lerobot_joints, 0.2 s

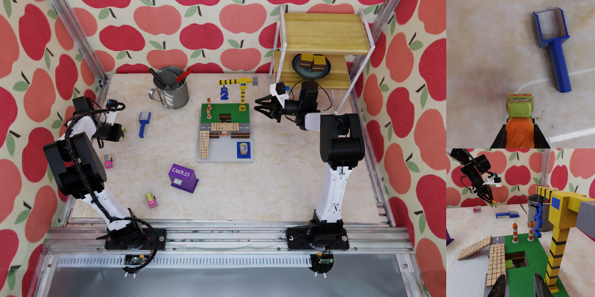R joints 2 121 70 33 -77 -19, 456 -122 159, 18 98 -8, 98 -18 0, 28. L joints 24 103 68 -32 17 31, 392 422 74, 45 -11 -88, -21 -98 2, 24. Camera -177 -2 968, 48 1 -87, 0 -100 -1
{"right_j1.pos": 2.4, "right_j2.pos": 121.4, "right_j3.pos": 69.6, "right_j4.pos": 32.6, "right_j5.pos": -76.5, "right_j6.pos": -18.9, "right_grip.pos": 30, "left_j1.pos": 23.6, "left_j2.pos": 102.8, "left_j3.pos": 67.5, "left_j4.pos": -31.6, "left_j5.pos": 16.6, "left_j6.pos": 31.3, "left_grip.pos": 26}

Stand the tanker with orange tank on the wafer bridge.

{"right_j1.pos": 2.4, "right_j2.pos": 121.4, "right_j3.pos": 69.6, "right_j4.pos": 32.6, "right_j5.pos": -76.5, "right_j6.pos": -18.9, "right_grip.pos": 30, "left_j1.pos": 18.3, "left_j2.pos": 100.0, "left_j3.pos": 69.6, "left_j4.pos": -37.1, "left_j5.pos": 19.0, "left_j6.pos": 34.9, "left_grip.pos": 14}
